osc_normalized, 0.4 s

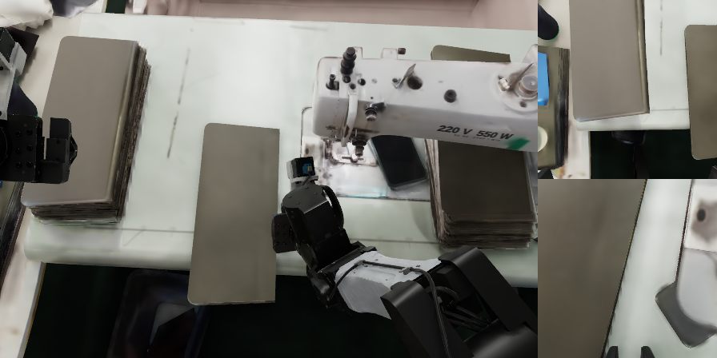R 336 -31 15, 66 29 -69, 25 -95 -16, 15. L 274 274 311, 46 1 -89, -1 -100 -1, 95. Camera 15 -14 822, 42 2 -91, 6 -100 0

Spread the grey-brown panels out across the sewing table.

[0.001, 0.088, 0.000, 0.000, -0.006, -0.012, 0.70, 0.000, 0.000, 0.000, 0.000, 0.000, 0.000, -1.00]
